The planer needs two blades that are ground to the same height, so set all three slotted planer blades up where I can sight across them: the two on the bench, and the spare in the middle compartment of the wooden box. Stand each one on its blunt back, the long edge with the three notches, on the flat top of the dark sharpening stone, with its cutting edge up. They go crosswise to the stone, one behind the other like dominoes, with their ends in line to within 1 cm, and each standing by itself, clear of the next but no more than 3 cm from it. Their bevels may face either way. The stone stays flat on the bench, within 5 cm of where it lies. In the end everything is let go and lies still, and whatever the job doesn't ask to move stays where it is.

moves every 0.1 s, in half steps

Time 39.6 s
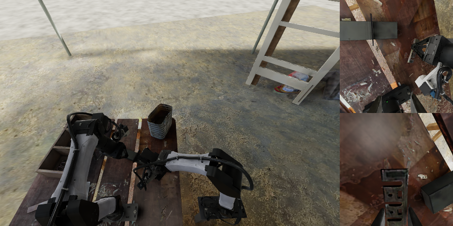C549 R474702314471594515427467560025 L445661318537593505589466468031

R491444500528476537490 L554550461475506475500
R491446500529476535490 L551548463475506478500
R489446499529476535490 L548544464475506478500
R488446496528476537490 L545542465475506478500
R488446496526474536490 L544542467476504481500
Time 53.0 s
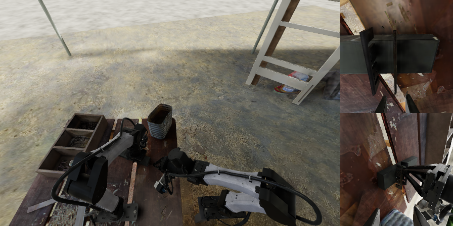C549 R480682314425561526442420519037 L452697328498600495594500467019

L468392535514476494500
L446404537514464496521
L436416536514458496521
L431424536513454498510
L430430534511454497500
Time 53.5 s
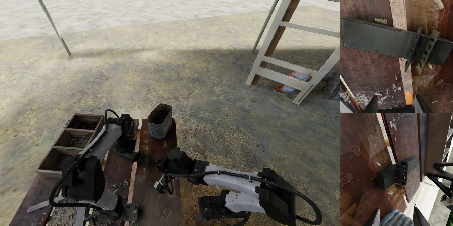C549 R480682314425561526442420519037 L439685333500600495600500493040

L432432534508452497500
L431438532504452497500
L430440534505452498500
L430440535508452497500
L430444534508452497500
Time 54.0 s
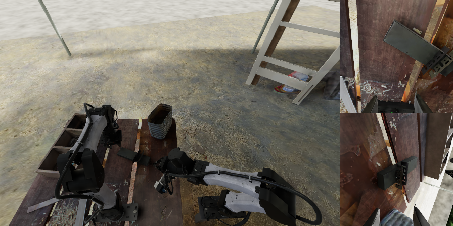C549 R480682314425561526442420519037 L424676339502600494597499526040

L429448533505452498500
L430458531505452498500
L429462533506450501500
L429470528506450501500
L428474530504450500500
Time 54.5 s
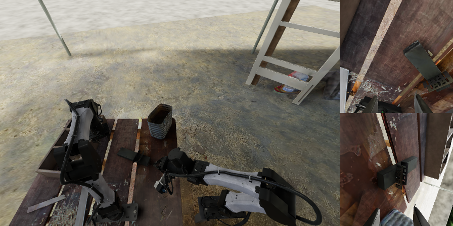C549 R480682314425561526442420519037 L408673345505600494583499556040

L427484527504450500500
L429490528504450500500
L430496526504450500500
L427500527504448502500
L427506527504448502500
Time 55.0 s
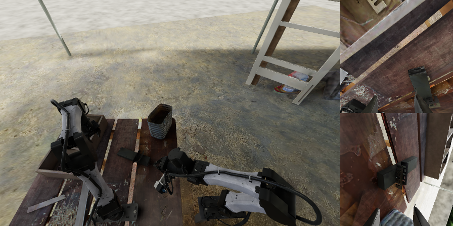C549 R480682314425561526442420519037 L392677350507600495560500580040

L427508527502448501500
L427508527504448502500
L425510526504448502500
L426510525504448502500
L426512525502448501500
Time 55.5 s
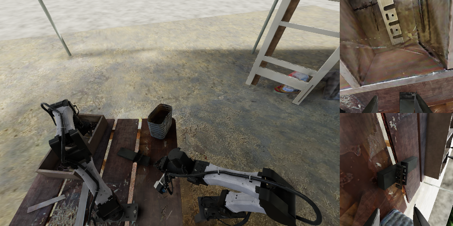C549 R480682314425561526442420519037 L376685355509600496531502595040

L452502518504462502500
L463516514504470502500
L469526516505474503500
L464536517505476503500
L477542506502480501500
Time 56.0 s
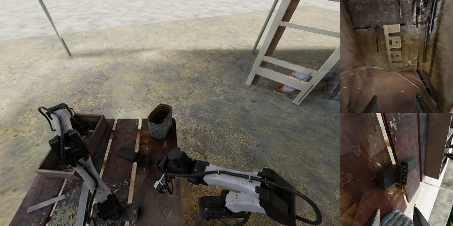C549 R480682314425561526442420519037 L368694358509600498513501599040

L489538499500488500500
L498530495498492499500
L499520497
L499514497
L499512497
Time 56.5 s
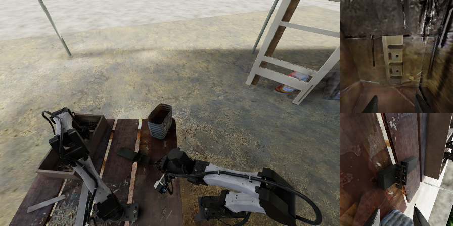C549 R480682314425561526442420519038 L368701358509600498509502600040

L500510496
L499508497
L499508497
L499508497
L499504497
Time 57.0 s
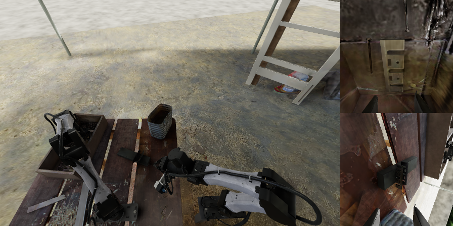C549 R480682314425561526442420519038 L368705358509600497509502600040

hold
L498492499
L498492499
L498492499
L498492499
L498492499
L498492499
L497492501
L497492501
L496492503
L496492503
L498492504
L498492504
L496504503
L497514501
L500518500
L502524496
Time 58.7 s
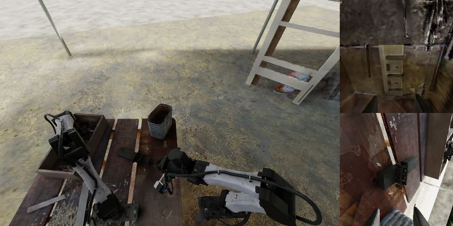C549 R480682314425561526442420519038 L367706359508600499508501600040

L506528492
L506528492
L507526490
L505524491
L505528491
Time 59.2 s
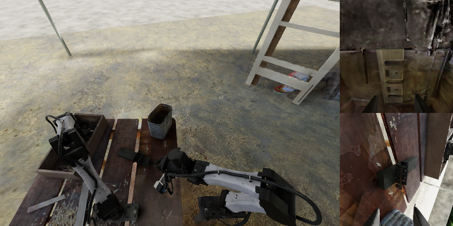C549 R480682314425561526442420519038 L367709359508600499508500600040

L506526492
L507524490
L506520492
L506520492
L507520490
L507520490
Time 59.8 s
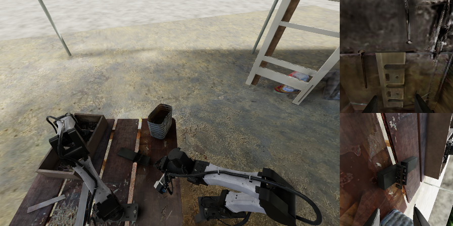C549 R480682314425561526442420519038 L367710358508600499508501600040

L506516492
L504508497
L501506498
L501506498
L501506498
L501506498
L501506498
L501506498
L501506498
L501506498
L501506498
L501506498
R496500500495504502493 L501506498
R491500500491508504493 L501506498
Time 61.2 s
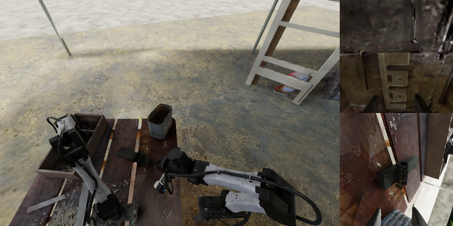C549 R480682314425561526443421520033 L367711358509600498508501600040

R485500499482514509500 L501506498500500500478
R478498500477520513500 L501506498500500500478
R473498499469526516500 L502506492496500500489
R469496495464528517500 L503506490496500500493
R463494492463530519500 L503506490496500500493
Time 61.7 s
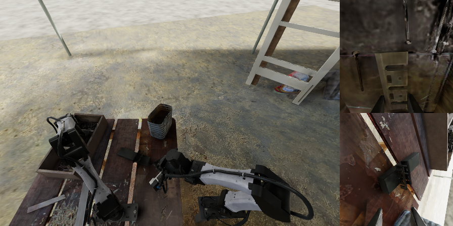C549 R478684315425560528453422541031 L367711359509600501508499600025

R458486494462532521500 L503506490496500500493
R457482496461534523500 L499482497499500502490
R453476500462534525500 L495458502502500505490
R450472501462536525500 L494430503
R451472499462534525500 L491404504503500506490
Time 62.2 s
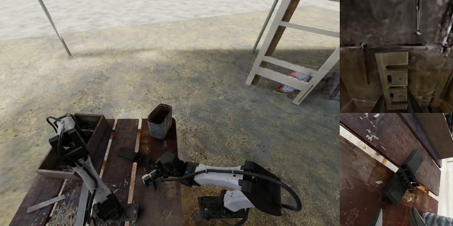C549 R472686315425559529472431567031 L369709357512599497508502600025

R454472498465532524500 L483380516513500514490
R457472500467530524500 L482372518518500518490
R460472499474526520500 L487374511518500518490
R460472499475524521500 L486356513525498522490
R458472498475524521500 L487338511529498527490
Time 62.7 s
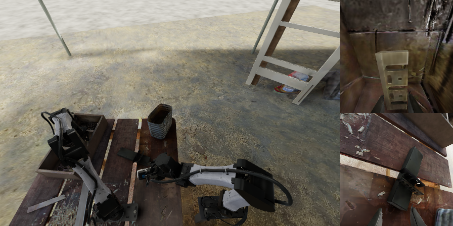C549 R467686315425558532491444583031 L369698357510599499508500600025

R465472498483518516500 L487354511526500523490
R467472498483516516500 L488360510526498523490
R464470499482518518500 L514378494521492516490
R459474497478520520500 L542386479518486509490
R460474495479520518500 L553390472516484504490
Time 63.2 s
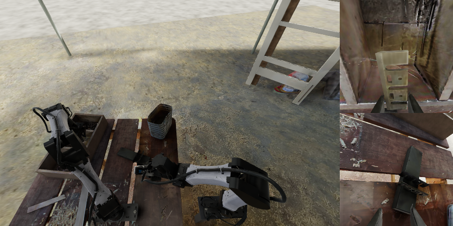C549 R464687315426558534506455589031 L370685355505600505504494600025

R460474495477520517500 L566414469512482499490
R461472497478522520500 L578440467508480493490
R461474497476522519500 L590456466504480488490
R468476497483516516500 L565452484507486495490
R463474497482516518500 L562450485510482494490
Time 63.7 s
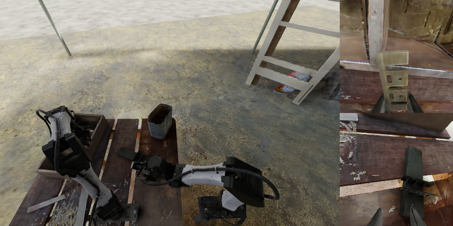C549 R461687315426557535521469593031 L383683347514599502493499600025

R462474496479520518500 L570452478510476489490
R460474495479518518500 L573452477508476489490
R457474496475524521500 L572452483510470485490
R454474496471528521500 L571458485508466481490
R451476495467530524500 L566462487505462478490
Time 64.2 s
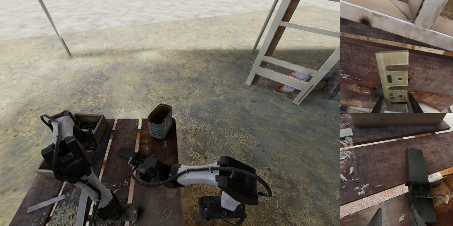C549 R455686315427557537536486592031 L395684340526596501476506597025

R451476495465532524500 L559462490504460475490
R454480494463534523500 L554464492505458473490
R454482494463534523500 L552462491503458472490
R455480495462536525500 L549462489501458471490
R455480495462536525500 L546462490501456471490
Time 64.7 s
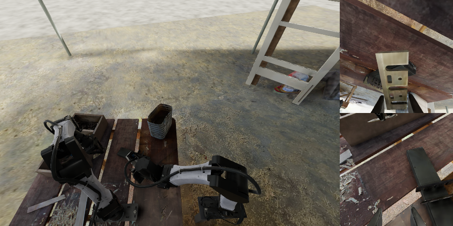C549 R449686315428557540555512582031 L404687337544590503456519588025

R455480495462536525500 L547462488501456471490
R454480494463534523500 L546462490501456471490
R454482494463534523500 L544462494503456472490
R454482494463534523500 L543464495503456472490
R454482494462536525500 L542466497503456472490
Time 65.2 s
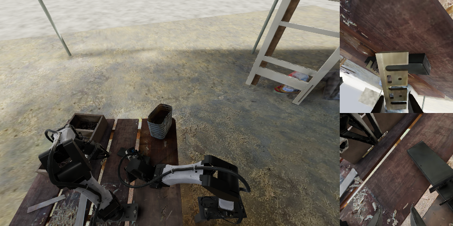C549 R443687315431559541569537562031 L413688332561579510441537571025

R454480494462536525500 L539466498501456471490
R455480492462536525500 L539466498501456471490
R455482492465534524500 L538468500501456471490
R453488496470530523500 L533466502504460475490
R456492497477524517500 L526464507504466480490
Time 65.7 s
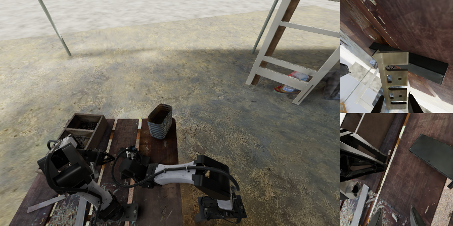C549 R436687316433560542574557536031 L421690328571567521434554553025

R461496497482518513500 L518462509506472485490
R471490496488512510500 L510462512508480493490
R472488497494506508500 L505464512509486496490
R472490497499504506500 L503466511510488498490
R471494499 L504468509510488498490
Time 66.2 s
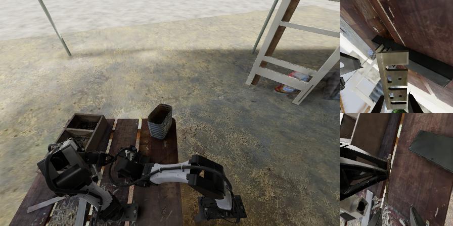C549 R433689317434561543574562526031 L423690328574562527434559545025

R472496501 L504468509509490500490
R470494502 L504466509509490500490
R472486501 L502466510509490500490
R477482501 L502466510510492503490
R479480500503500506500 L499466511510494503490
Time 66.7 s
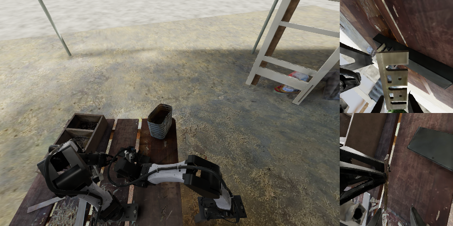C549 R431691317434562542575562525031 L424690327574561528433561543025

R479478500503500506500 L499466511512494504490
R480480499 L499468511512494504490
R482480500 L499468511510496503490
R487484500 L497474510508496502490
R490490497 L498482508
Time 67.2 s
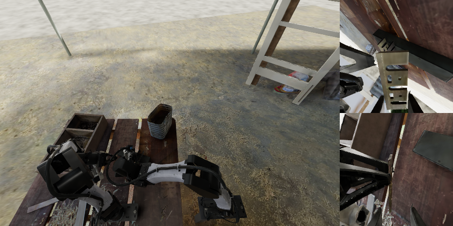C549 R429689318433560543573563526031 L424687328573561532432559544025

R495496497 L497488505
R498500495 L495490504
R498502495 L495494504
R500500496 L495496504
R501502498
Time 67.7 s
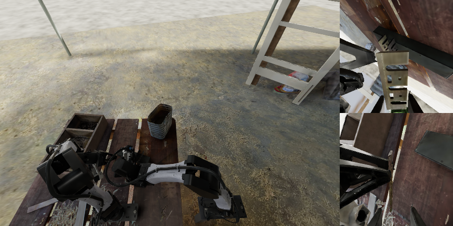C549 R429688317433560543573563526031 L424686329573560533432559544025

hold
hold
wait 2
R489502503496500498500
R481502506494498499500
R483502507
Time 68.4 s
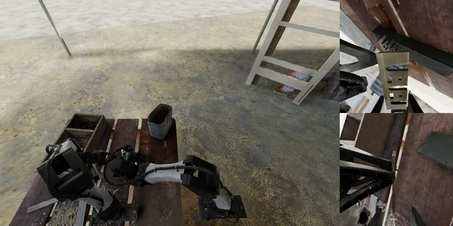C549 R427688318432560543573563526031 L423686329573560533432558544025

R487506507
R488510510
R488512510
R490514511
R492514511
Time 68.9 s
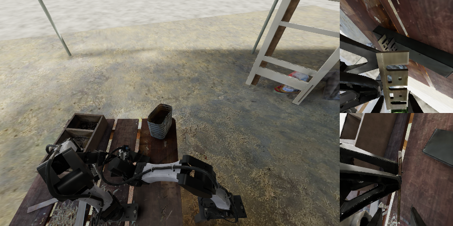C549 R424690318432560542572564526031 L423686329573560533432558544025

R492512511
R495510509496500498495
R500506509496500498495
R502504510496500500491
R503502508496500500493
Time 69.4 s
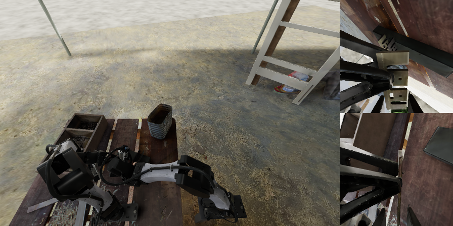C549 R422691318432560542573564526022 L423686329573560533432558544025

R503502508496500498491
R503502508496500498494
R502502510496500500491
R503502508497500501494
R502504505498500499489
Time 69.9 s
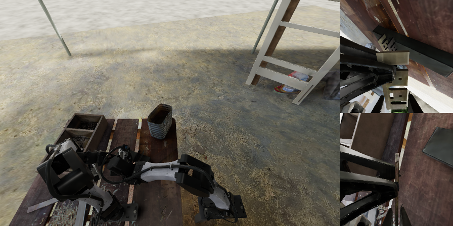C549 R423691319432561541573564525006 L423686329573560533432558544025

R502502501500500500492
hold
hold
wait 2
L501502498499500502514
L501502498499500502514
